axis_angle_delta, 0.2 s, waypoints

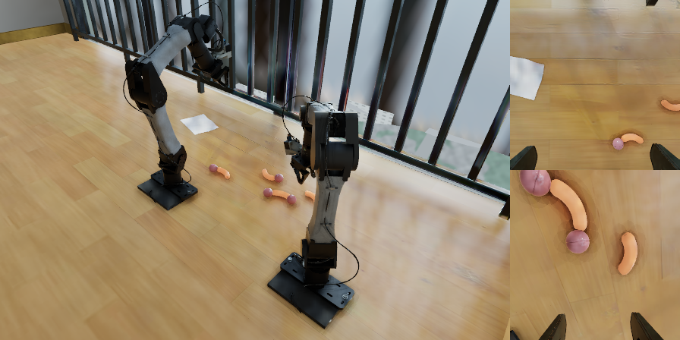R 233 -106 126, 6 6 -100, 97 -22 5, 54. L 272 347 318, 49 0 -87, 0 -100 0, 92. Camera -545 -564 788, 61 54 -58, 67 -75 1

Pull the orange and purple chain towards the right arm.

right position: 0.2 4.0 -1.4; rotation: -0.11 0.01 0.99 12.0; gripper: 4.9
